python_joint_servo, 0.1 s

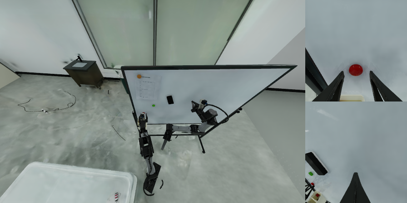R joints 19 7 98 -80 63 0, -102 -423 1409, 71 -70 9, -69 -71 -17, 0. L joints -49 122 62 59 14 0, 344 -230 1147, 45 -89 0, -89 -45 -1, 59. Camera 9 206 2046, 28 -57 -77, -90 -44 0
right.servo_j([0.335, 0.125, 1.710, -1.394, 1.107, 0.000])
right.gripper.move(0.000)
left.servo_j([-0.853, 2.127, 1.089, 1.037, 0.248, 0.006])
left.gripper.move(0.059)

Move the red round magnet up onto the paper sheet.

left.servo_j([-0.858, 2.141, 1.127, 1.009, 0.232, 0.005])
left.gripper.move(0.058)
